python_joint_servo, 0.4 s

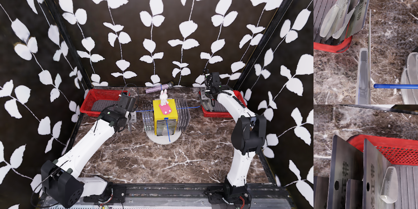R joints 9 114 101 -37 14 -1, 533 -267 172, 65 -15 -75, 0 -98 19, 19. L joints -25 73 70 -48 -21 -25, 333 207 219, 66 7 -75, 10 -99 0, 3. Camera -129 55 874, 63 0 -78, 1 -100 1
right.servo_j([0.150, 1.993, 1.765, -0.643, 0.242, -0.023])
right.gripper.move(0.019)
left.servo_j([-0.444, 1.281, 1.218, -0.829, -0.364, -0.432])
left.gripper.move(0.003)

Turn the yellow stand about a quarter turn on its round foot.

right.servo_j([0.146, 1.981, 1.697, -0.556, 0.236, -0.024])
right.gripper.move(0.020)
left.servo_j([-0.468, 1.297, 1.209, -0.825, -0.368, -0.433])
left.gripper.move(0.000)
